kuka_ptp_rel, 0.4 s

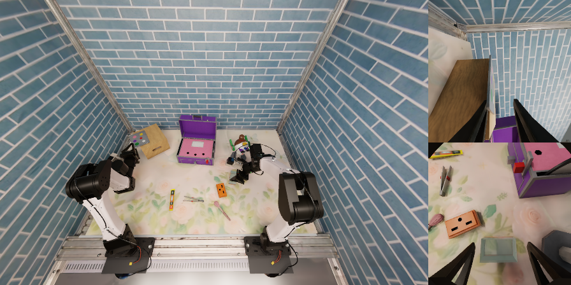R joints 4 98 59 -34 -38 -69, 333 -176 68, 17 63 -76, 98 -21 4, 85. L joints 16 120 38 85 9 -90, 475 411 125, 99 12 6, -5 -1 100, 40. Camera -54 -58 801, 64 -1 -77, -1 -100 1

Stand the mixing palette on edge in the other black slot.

R: PTP_REL {A1 9.90, A2 -5.54, A3 -2.99, A4 3.46, A5 3.03, A6 9.77}
R: GRIP(45.7)
L: PTP_REL {A1 0.03, A2 0.87, A3 2.85, A4 -2.04, A5 0.31, A6 0.04}
L: GRIP(41.6)
